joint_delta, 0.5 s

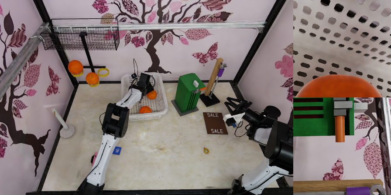R joints -29 98 37 62 -68 -90, 395 -340 208, 77 63 1, -1 1 100, 34. L joints -21 154 133 -26 -12 -44, 638 94 47, 71 -3 -70, 31 -88 36, 89. Camera -139 77 873, 65 -1 -76, -2 -100 -1

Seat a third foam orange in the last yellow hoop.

R500500500500500500501 L500500500501500500491
